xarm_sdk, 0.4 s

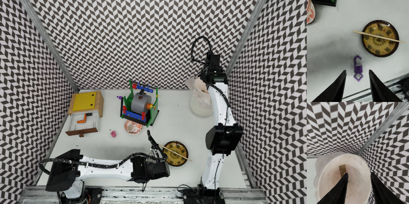R 556 -392 337, 75 -43 -50, -21 -88 43, 50. L 138 -60 83, 50 -20 -84, -28 -96 7, 52. Camera -103 -68 887, 63 2 -78, 1 -100 -1
right.set_servo_cartesian([555.7, -392.2, 337.1, 139.4, -48.4, 18.9])
right.set_gripper_position(449)
left.set_servo_cartesian([137.9, -60.0, 82.8, 175.6, -32.1, -13.9])
left.set_gripper_position(461)

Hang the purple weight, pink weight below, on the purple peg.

right.set_servo_cartesian([555.6, -392.1, 337.4, 139.4, -48.4, 18.9])
right.set_gripper_position(459)
left.set_servo_cartesian([123.3, -57.4, 71.3, 179.4, -30.6, -13.7])
